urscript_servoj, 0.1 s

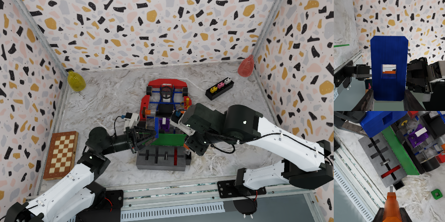R joints 66 73 91 -82 5 13, 118 -71 278, 27 36 -89, 79 -61 -1, 19. L joints -32 49 20 30 49 -91, 160 51 254, 15 -99 2, -1 2 100, 36. Camera -157 17 910, 54 -3 -84, -8 -100 -2
servoj([1.1503, 1.2660, 1.5828, -1.4345, 0.0916, 0.2203]) # right
rq_move(203) # right
servoj([-0.5620, 0.8492, 0.3425, 0.5180, 0.8523, -1.5802]) # left
rq_move(156) # left

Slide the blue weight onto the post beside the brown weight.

servoj([1.1903, 1.2423, 1.5437, -1.4185, 0.1908, 0.3838]) # right
rq_move(240) # right
servoj([-0.4212, 0.9259, 0.4581, 0.4451, 1.0374, -1.5720]) # left
rq_move(186) # left
